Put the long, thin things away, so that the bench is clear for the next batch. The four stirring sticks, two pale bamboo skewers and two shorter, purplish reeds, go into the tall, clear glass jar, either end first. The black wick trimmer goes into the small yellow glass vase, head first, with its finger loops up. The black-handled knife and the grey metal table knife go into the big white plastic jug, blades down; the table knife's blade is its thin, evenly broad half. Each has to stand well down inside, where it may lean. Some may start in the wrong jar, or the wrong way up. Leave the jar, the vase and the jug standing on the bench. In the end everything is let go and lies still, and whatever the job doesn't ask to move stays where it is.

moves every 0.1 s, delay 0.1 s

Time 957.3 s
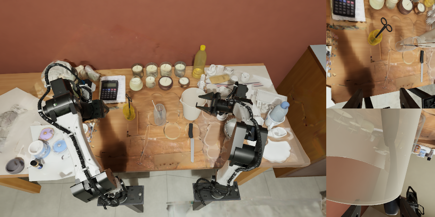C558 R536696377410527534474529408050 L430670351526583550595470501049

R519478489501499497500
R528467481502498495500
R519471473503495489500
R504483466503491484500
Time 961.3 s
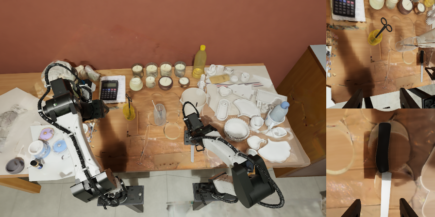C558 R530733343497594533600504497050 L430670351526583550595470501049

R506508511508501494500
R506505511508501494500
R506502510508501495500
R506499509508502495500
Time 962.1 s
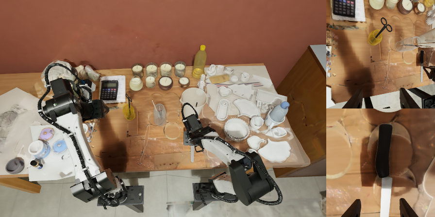C558 R530736344500593537600501498050 L430670351526583550595470501049

R504497507505502497500
R503497504503501498500
R502498502
hold
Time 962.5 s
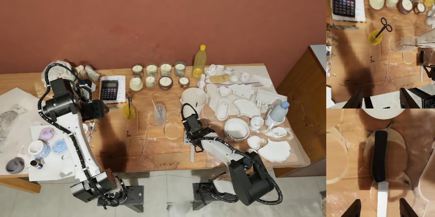C558 R531736345503592540600499497050 L430670351526583550595470501049

hold
hold
hold
R500508500
R500515499
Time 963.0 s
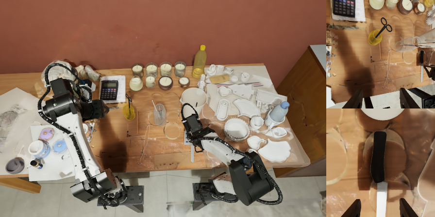C558 R531736345503592540600499497050 L430670351526583550595470501049

R500520499
R499520501
R499517503
R498513503
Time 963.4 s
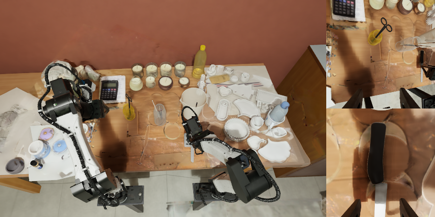C558 R532741344503592540600498497050 L430670351526583550595470501049

R498512503
R499512502
R499512501
R500512501500499500500
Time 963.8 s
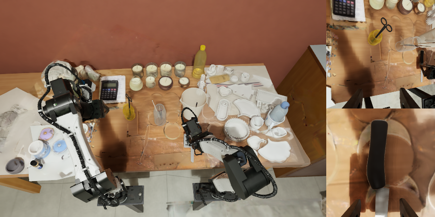C558 R531744345502591541600499497050 L430670351526583550595470501049

R500509501
R500507501
R499504501
R500504500
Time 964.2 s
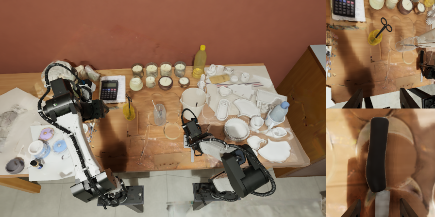C558 R531745345502591542600500497050 L430670351526583550595470501049

R500505499
R501505499
R501504498
R500502499
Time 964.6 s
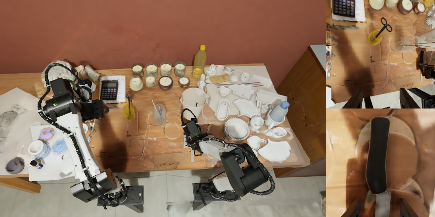C558 R531746345502591541600499497050 L430670351526583550595470501049

R500502498
R500502498
R500501498
R500501498
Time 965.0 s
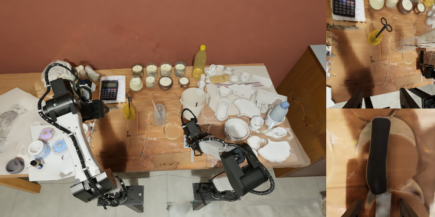C558 R531746346502591541600499498050 L430670351526583550595470501049

R500501498
R500502498
R500502498
R501501498
R501501498
R500503498499500500460
R500504498499500500460
R501504498499500500469
R502504497499500499481
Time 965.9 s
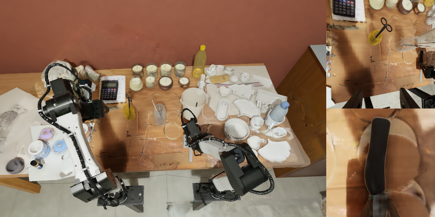C558 R531746346501591542600500498019 L430670351526583550595470501049

R500486496499499499482
R498468495499498499482
R491461489500491498490
R480458487503483498490
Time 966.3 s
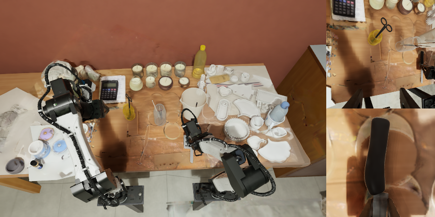C558 R530741343501592540600498503019 L430670351526583550595470501049

R479465488504476498490
R485473489502474498490
R489475494502473499490
R487476497502472501490
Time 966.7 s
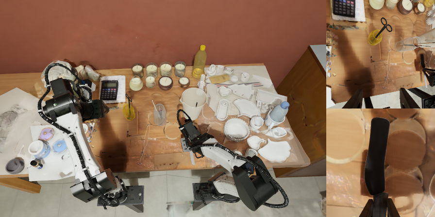C558 R527737339495592539597495524019 L430670351526583550595470501049

R487475499503471502490
R487475501503470503490
R487475501503469504490
R487475501503469504490
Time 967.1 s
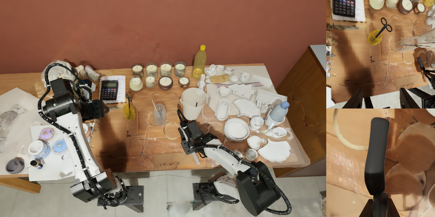C558 R527735337485593533585495552019 L430670351526583550595470501049

R487476501503468504490
R487476500504468505490
R487478500504468505490
R487480498503468505490
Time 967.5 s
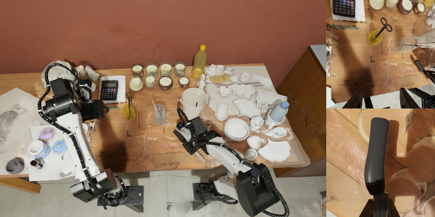C558 R526733336476593527567496574019 L430670351526583550595470501049

R487483498502468505490
R488487498502468505490
R489495497501468505490
R489501496501468506490
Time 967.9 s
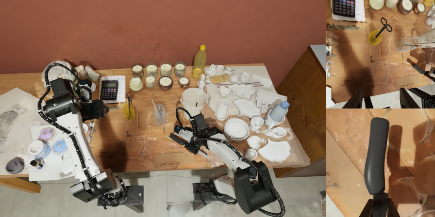C558 R526733336469593518546498589019 L430670351526583550595470501049

R489507499502475506490
R489509502503483506490
R490509504504489506490
R491509504504494506490
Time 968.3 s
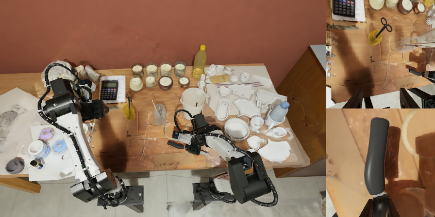C558 R525739335466594510528500596019 L430670351526583550595470501049

R492506506504496506490
R492503507504497506490
R492502508503498506490
R492502507503498506490
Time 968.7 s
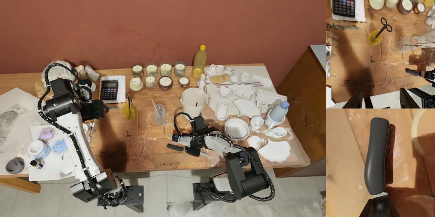C558 R525743335465593509525500597019 L430670351526583550595470501049

R493502506503499506490
R493502505503499506490
R493499505502499505490
R494498504501499505490
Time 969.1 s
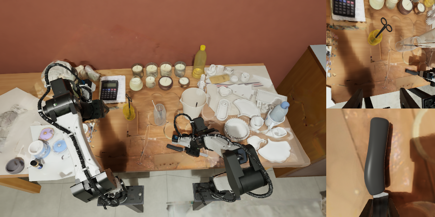C558 R524745335464593510524499597019 L430670351526583550595470501049

R495497503501499504490
R496496502501499503490
R496496501500500503490
R496496501500500503490
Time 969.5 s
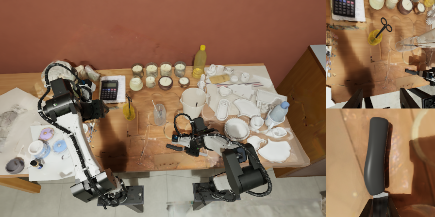C558 R524745336463592510524498597019 L430670351526583550595470501049

R496496501500500503490
R496496501500500503490
R497497501
R498497502
R499497502
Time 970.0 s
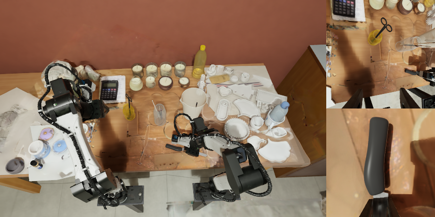C558 R523745335461592510523500597019 L430670351526583550595470501049

R499498502
R499498502
R500498502
R500498502
R500498502
R500498502
R500498502
R500498502
R499498502
R499499502
R499499502501500500532
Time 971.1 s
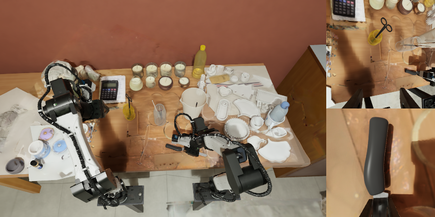C558 R523745336461591510524500597019 L430670351526583550595470501049

R500499501501500500532
R500499501501500500525
hold
hold
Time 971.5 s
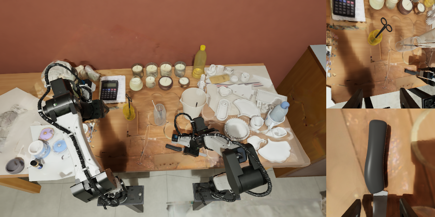C558 R523745336461591510524500597049 L430670351526583550595470501049

hold
R504485499
R508471498
R503462498498501494500
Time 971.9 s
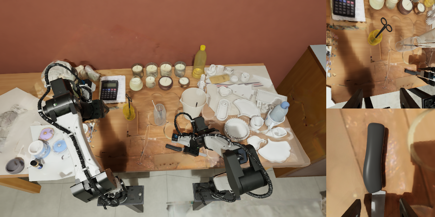C558 R524740338460590514524495597049 L430670351526583550595470501049

R496466491493501486500
R488484485487502478500
R487500483485506472500
R490514485484510467500
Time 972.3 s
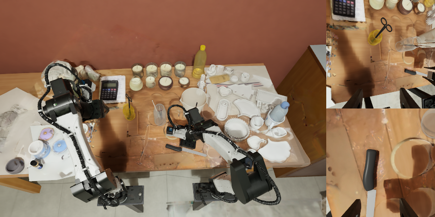C558 R513728339470595511519494598049 L430670351526583550595470501049

R493518489486512465500
R503515492490511473500
R506513495492511474500
R508512495493510475500
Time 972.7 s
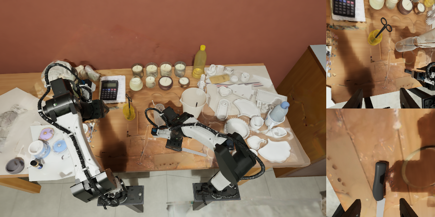C558 R507729339491599504525498597049 L430670351526583550595470501049

R503512496493507475500
R507511493494505479500
R511510493494505480500
R513510494494505481500
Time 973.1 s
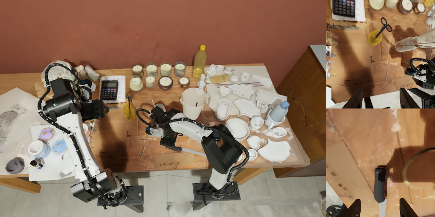C558 R503730340502600501528498596049 L430670351526583550595470501049

R510510496494504481500
R511511495494503481500
R511510494494502481500
R512510494494502481500
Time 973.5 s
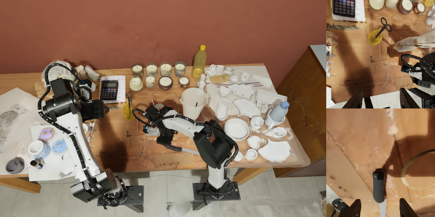C558 R500731341510600498530499595049 L430670351526583550595470501049

R513509493495502482500
R516508492496501485500
R518507491496501486500
R518506491496500487500
